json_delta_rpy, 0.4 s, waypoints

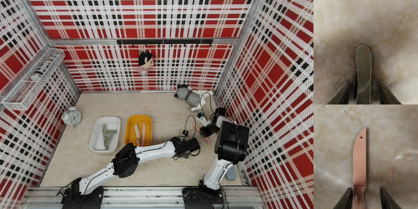R 369 -386 26, 31 18 -93, 52 -85 1, 42. L 248 -218 17, 43 -15 -89, -36 -93 -2, 42. Camera -120 -73 902, 64 0 -77, 0 -100 0

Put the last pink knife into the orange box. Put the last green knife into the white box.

{"right": {"position": {"x": -6.5, "y": 4.6, "z": -10.1}, "rotation": {"roll": -0.1, "pitch": 1.8, "yaw": -0.5}, "grip": 0.46}, "left": {"position": {"x": 3.8, "y": -0.3, "z": -3.3}, "rotation": {"roll": -0.3, "pitch": -0.1, "yaw": -0.6}}}
